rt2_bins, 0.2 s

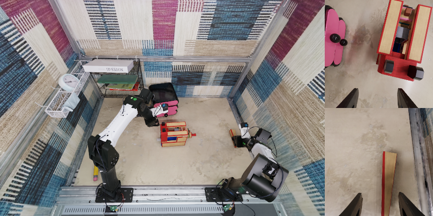R 308 -457 78, 66 2 -75, 4 -100 0, 53. L 354 75 217, 14 -46 -88, -96 -29 0, 53. Camera -105 47 911, 63 -1 -78, -1 -100 1

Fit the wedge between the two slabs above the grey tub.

0 131 125 121 128 131 124 103 127 131 126 129 127 130 102
